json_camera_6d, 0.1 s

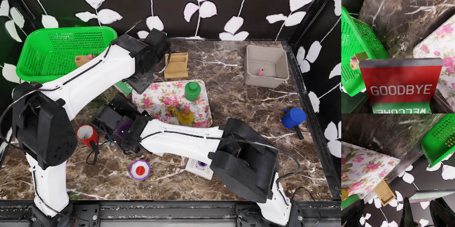R -126 -29 693, -8 -50 86, -71 -58 -40, 92. L -137 -125 702, -37 -3 93, 67 69 29, 75. Camera 719, 1 -45 -89
{"right": {"position": [-0.126, -0.029, 0.693], "rotation": [-0.702, 0.641, 0.310, -0.708, -0.580, -0.404], "gripper": 0.092}, "left": {"position": [-0.137, -0.125, 0.702], "rotation": [0.647, -0.726, 0.233, 0.668, 0.687, 0.286], "gripper": 0.075}}

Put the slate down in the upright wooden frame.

{"right": {"position": [-0.126, -0.028, 0.694], "rotation": [-0.704, 0.638, 0.312, -0.706, -0.581, -0.405], "gripper": 0.093}, "left": {"position": [-0.120, -0.117, 0.716], "rotation": [0.610, -0.773, 0.174, 0.686, 0.625, 0.373], "gripper": 0.064}}
